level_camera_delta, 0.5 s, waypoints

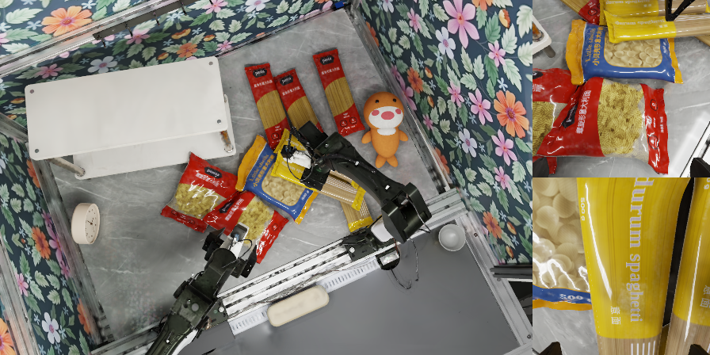R 139 1416 283, -13 99 -9, 38 13 91, 80. L -77 1298 76, 34 69 63, 87 2 -49, 95. Camera 1524, 0 98 19, 100 0 0

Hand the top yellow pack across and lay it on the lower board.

R498573492497499500499 L503492500500500497500
